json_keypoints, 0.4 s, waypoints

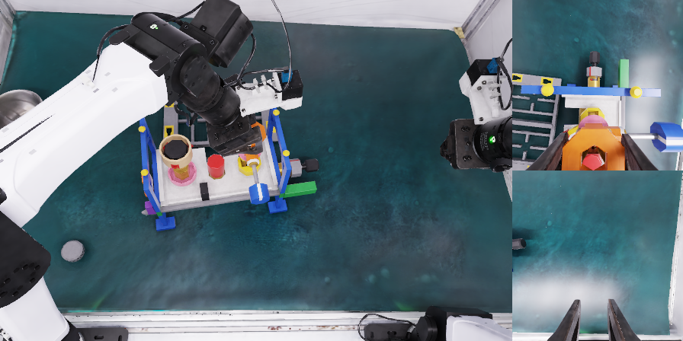R 271 -317 226, 40 0 -92, 0 -100 0, 27. L 309 -3 199, 7 -50 -87, -99 -17 2, 46. Camera -14 21 724, 44 -5 -90, -2 -100 5
{"right": {"points": [222.3, -317.3, 335.5, 270.7, -293.7, 225.7, 270.5, -340.8, 225.6]}, "left": {"points": [301.6, 56.1, 303.2, 276.7, -9.1, 200.1, 342.2, 2.2, 198.6]}}

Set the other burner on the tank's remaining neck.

{"right": {"points": [222.3, -317.3, 335.5, 270.7, -294.0, 225.7, 270.5, -340.5, 225.6]}, "left": {"points": [305.1, 54.9, 297.0, 299.9, -8.1, 194.4, 321.7, -4.4, 193.4]}}
